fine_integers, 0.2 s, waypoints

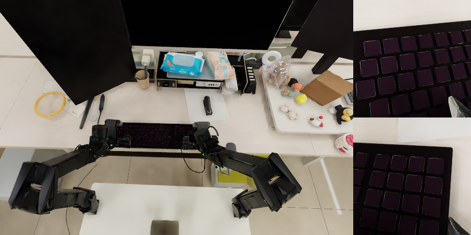R 306 -132 97, 63 23 -75, 14 -97 -17, 89. L 309 228 98, 62 -25 -75, -16 -97 18, 89. Camera -89 -45 980, 50 1 -86, 2 -100 0
30552,-13187,9729,-27470,-1129,-10018,8940,30875,22819,9764,27353,-1369,9892,8940

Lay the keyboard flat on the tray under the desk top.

30028,-10403,11342,-26503,-1714,-9642,8934,30260,19958,11145,26315,-2101,9564,8936
